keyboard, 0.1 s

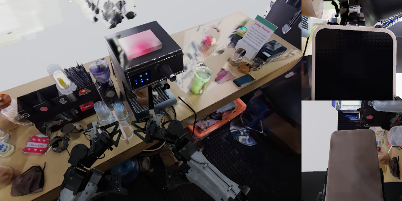R -77 650 274, -97 0 26, 0 100 -1, 92. L -152 652 275, 62 2 78, 0 -100 3, 79. Camera 959, -1 84 54, 100 1 0

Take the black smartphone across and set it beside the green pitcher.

R> a4 f1 s4 L> x41
